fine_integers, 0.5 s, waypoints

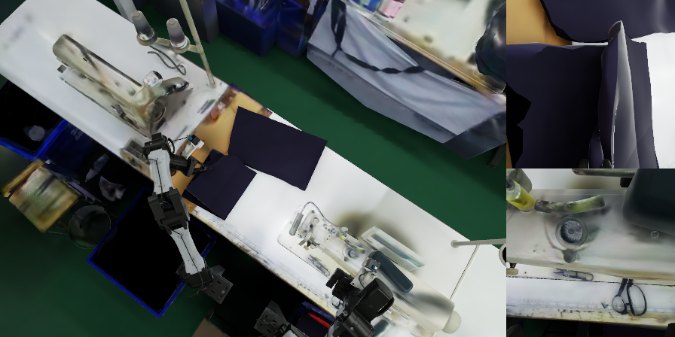R 276 -215 301, 44 3 -90, 4 -100 -2, 95. L 346 416 77, 41 -64 -65, -14 -75 64, 9. Camera 172 77 1389, 21 13 -97, 55 -84 0
27571,-21525,30099,-30316,-465,-7121,9458,34634,41552,7707,23524,242,5790,892

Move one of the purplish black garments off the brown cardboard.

27569,-21522,30103,-30314,-465,-7122,9460,34597,42224,4656,23550,-193,6213,0
